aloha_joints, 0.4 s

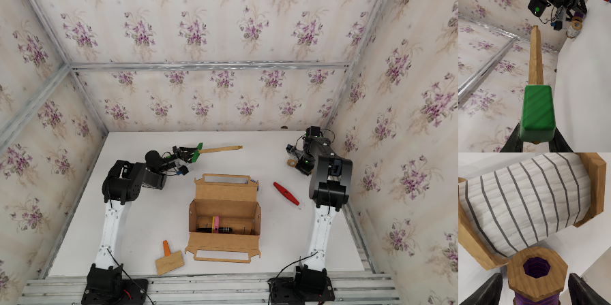R joints -12 132 102 -43 9 -60, 494 -436 27, 26 -21 -94, 69 -65 34, 68. L joints -9 148 81 81 59 58, 521 76 103, 36 -92 13, -26 -23 -94, 26. Camera -141 -57 885, 65 -1 -76, -1 -100 1
[-0.160, 2.581, 1.411, 1.408, 1.030, 1.020, 0.28, -0.215, 2.306, 1.785, -0.750, 0.149, -1.052, 0.74]

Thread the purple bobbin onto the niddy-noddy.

[-0.160, 2.581, 1.411, 1.408, 1.030, 1.020, 0.00, -0.215, 2.307, 1.785, -0.751, 0.150, -1.051, 0.09]
